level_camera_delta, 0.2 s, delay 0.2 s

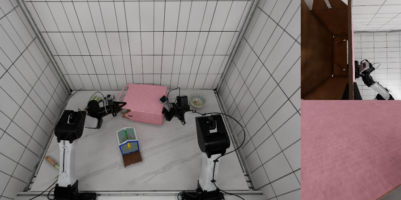R 61 806 608, -68 54 50, 59 -2 81, 0. L -176 776 639, 92 0 39, 0 -100 1, 3. Camera 898, -1 75 66, 100 1 0

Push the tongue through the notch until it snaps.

R560499478500503500500 L513497493501503500497
